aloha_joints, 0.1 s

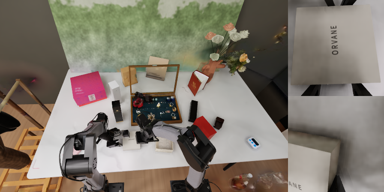R joints 40 104 62 -33 -11 32, 258 32 18, 6 30 -95, 16 -94 -29, 0. L joints 3 96 48 -42 35 92, 258 152 26, 2 -56 -83, -100 -3 -1, 51. Camera -71 43 879, 63 -4 -78, -4 -100 2
[0.044, 1.667, 0.845, -0.740, 0.607, 1.597, 0.56, 0.690, 1.821, 1.086, -0.578, -0.187, 0.559, 0.00]

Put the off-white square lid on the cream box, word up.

[0.032, 1.605, 0.896, -0.844, 0.617, 1.592, 0.55, 0.703, 1.759, 1.166, -0.666, -0.206, 0.559, 0.00]
